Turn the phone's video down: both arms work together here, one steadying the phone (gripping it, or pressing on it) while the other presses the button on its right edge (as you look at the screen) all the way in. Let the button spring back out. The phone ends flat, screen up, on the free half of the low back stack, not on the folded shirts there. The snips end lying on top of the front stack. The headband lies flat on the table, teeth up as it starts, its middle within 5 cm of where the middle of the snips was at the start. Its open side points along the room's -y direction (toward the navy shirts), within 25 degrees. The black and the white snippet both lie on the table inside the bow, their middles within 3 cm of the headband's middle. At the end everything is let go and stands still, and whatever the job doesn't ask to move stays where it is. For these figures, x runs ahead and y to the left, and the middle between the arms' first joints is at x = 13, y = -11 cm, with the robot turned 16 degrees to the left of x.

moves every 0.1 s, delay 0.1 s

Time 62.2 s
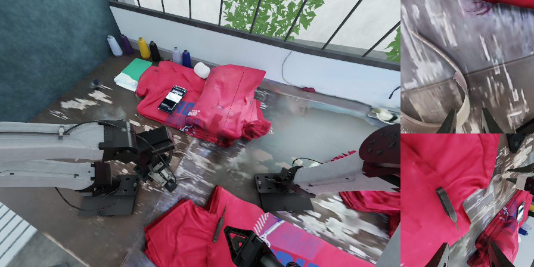C561 R520605236452574548447433551043 L467631278515598490432503427028

L509482504502500496500
L509485504502500496500
L508487504502500496500
L508488503502500496500
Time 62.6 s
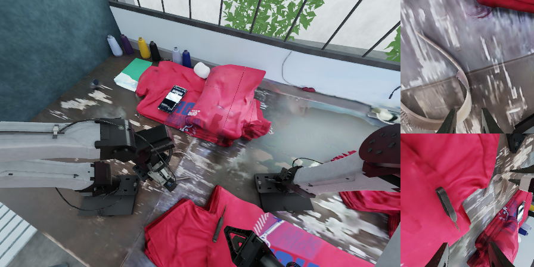C561 R520605236452574548447433551043 L467629278516598490432504427028

L508488503502500496500
L507488503502500496500
L506490503502500497500
L504494502
L502498501
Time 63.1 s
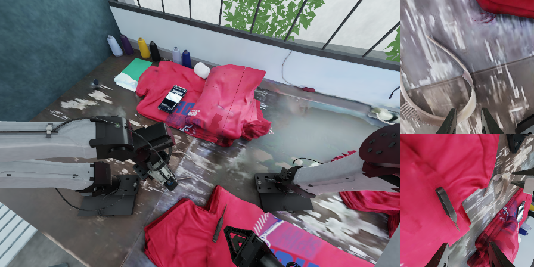C561 R520605236452574548447433551043 L469626278519598491432507427028

hold
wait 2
R498503500496498494500 L500496507500492501500
R497506501491496488500 L499492513500484501500
R497509502489493483506 L498492526500478501500
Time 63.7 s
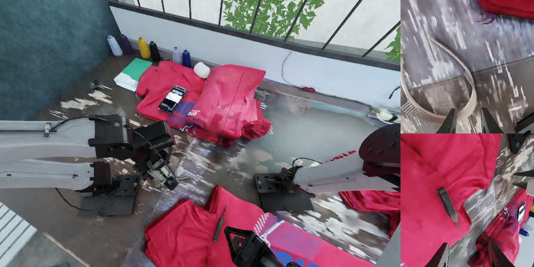C561 R520605236453576545445435552043 L469625279519598491433506426028

R498512504489491479506 L496494535500474501500
R501516503489489477506 L492498541500474501500
R502518502489488476500 L489502542499475503500
R504515500492490481500 L490504530499482503500
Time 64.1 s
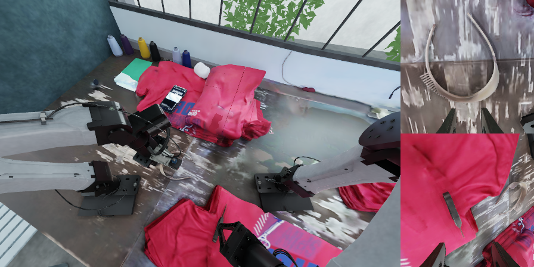C561 R517606237464588532434452557051 L468622290521598497455507411028

R505514498491490481500 L488504529499483502500
R503514497489490481500 L485504533499481502500
R501511498490492485500 L488504528499485502500
R501512496489491484506 L487506528499484501500
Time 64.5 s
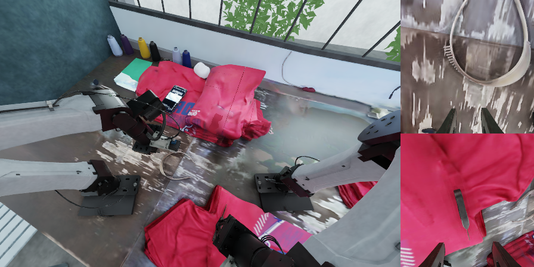C561 R518609238477595522424469556051 L463623300519598500474505404028

R501514495487490482506 L483506532499481501500
R500512496490492485500 L486506526499485501500
R501516495490492483500 L486506524499484501500
R502519495489491482500 L484507525499481500500
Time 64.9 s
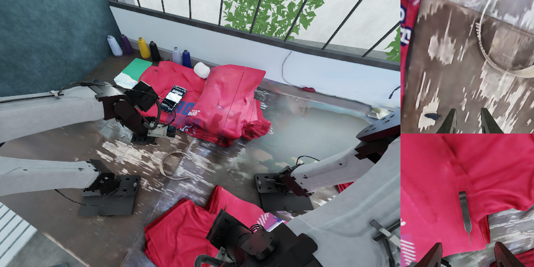C561 R517611238487599511418483554057 L458623309518598502490504401028

R503525497490493483500 L481507527499476500500
R505528496492493486500 L481508525499475501500
R506528495494494489500 L482508522498474501500
R509529498495496489500 L482509520498473501500
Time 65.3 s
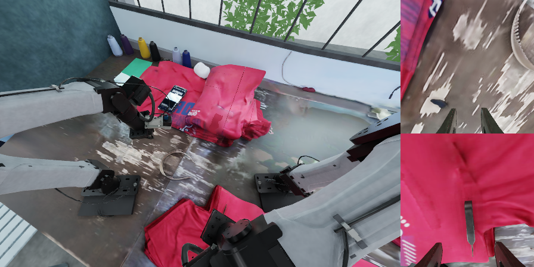C561 R515614236497600502414496551057 L453625317518598506513503401028

R512529502497497489500 L483509518498473501500
R512528503498498489500 L485509515498473501500
R511525503498498490500 L486509513498472501500
R511524503499499491500 L487510511498472501500
